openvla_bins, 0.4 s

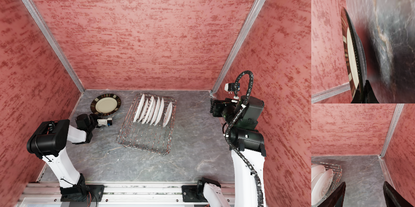R 293 -15 579, 6 -51 86, 100 1 -6, 59. L -389 78 907, 14 -48 87, -8 87 49, 7. Camera 799, 1 -63 -77

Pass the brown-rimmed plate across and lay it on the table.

128 117 116 143 132 124 164 127 173 161 89 127 124 0
